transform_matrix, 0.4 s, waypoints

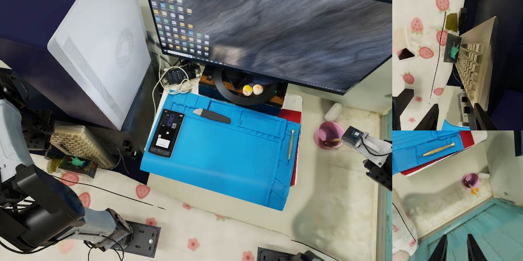R 281 -336 224, 39 -2 -92, 83 -43 36, 26. L 208 485 142, 2 12 -99, 99 16 4, 44. Camera 43 39 807, 37 7 -93, 19 -98 0
right matrix: 0.404 0.828 0.390 0.281 0.903 -0.430 -0.022 -0.336 0.149 0.361 -0.921 0.224; gripper: 0.026
left matrix: -0.165 0.986 0.024 0.208 0.979 0.161 0.121 0.485 0.116 0.044 -0.992 0.142; gripper: 0.044

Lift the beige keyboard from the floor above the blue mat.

right matrix: 0.405 0.827 0.389 0.281 0.902 -0.431 -0.023 -0.336 0.149 0.360 -0.921 0.224
left matrix: -0.179 0.984 0.017 0.232 0.977 0.176 0.122 0.508 0.116 0.039 -0.992 0.125
